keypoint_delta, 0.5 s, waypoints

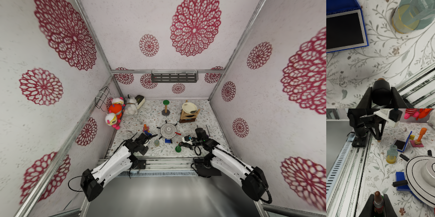R 140 754 249, -91 42 -1, -2 -1 100, 12. L -162 830 237, 15 97 20, 80 0 -60, 27. Camera 897, 0 77 64, 100 1 0

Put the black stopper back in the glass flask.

R500500500499500471499500531 L566429548500497501532497493
